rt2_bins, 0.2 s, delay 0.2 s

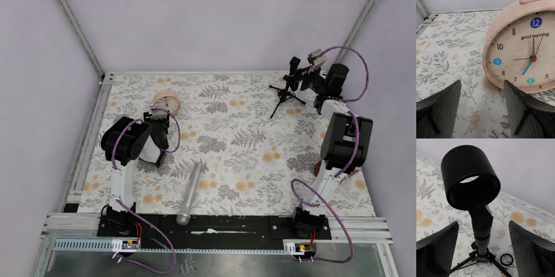R 562 -321 189, 84 53 -12, 53 -85 3, 59. L 459 256 62, 97 26 0, 26 -95 -19, 50. Camera -183 -4 945, 51 3 -86, 2 -100 -2

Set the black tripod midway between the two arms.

0 128 128 128 128 128 128 73 110 120 132 126 136 124 75
